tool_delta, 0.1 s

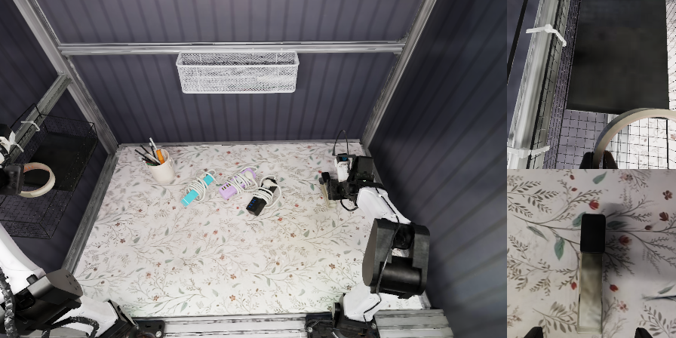R 293 783 539, -6 79 61, 99 -1 12, 61. L -576 506 384, -32 72 62, 94 33 11, 7. Camera 904, 0 78 62, 100 0 0

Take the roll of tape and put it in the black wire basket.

R485500509500494502501 L501499493502502501493
